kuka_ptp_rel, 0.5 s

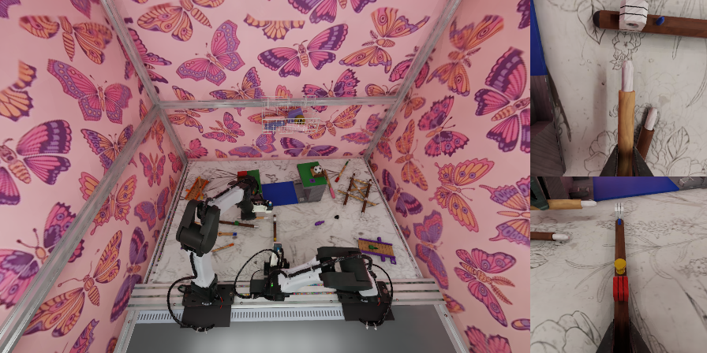R joints 90 120 64 -34 61 93, 150 34 21, 87 -1 -50, -3 -100 -4, 12. L joints -23 107 74 -52 11 64, 314 134 50, -1 -21 -98, -100 -3 2, 11. Camera -121 73 886, 64 0 -77, -2 -100 -1

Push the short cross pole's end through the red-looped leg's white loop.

R: GRIP(0.0)
L: PTP_REL {A1 -0.14, A2 0.87, A3 -0.72, A4 1.93, A5 0.46, A6 1.43}
L: GRIP(0.0)
